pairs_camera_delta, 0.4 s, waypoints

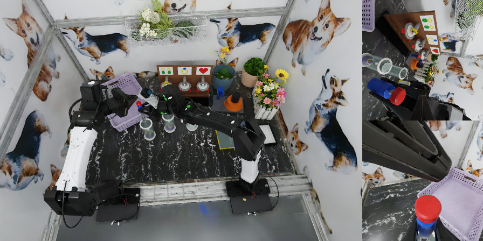R -175 -53 871, -93 2 38, 19 -84 51, 20. L -192 -95 807, 58 -37 72, 25 -76 -59, 0. Camera 977, -2 -52 -85

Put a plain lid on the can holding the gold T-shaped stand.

R: position x=+98 y=-8 z=-14 rotation rx=+0.2 ry=+7.1 rz=+10.4 grip=-20 | L: position x=+34 y=-54 z=+51 rotation rx=+6.5 ry=-15.8 rz=+12.0 grip=+14
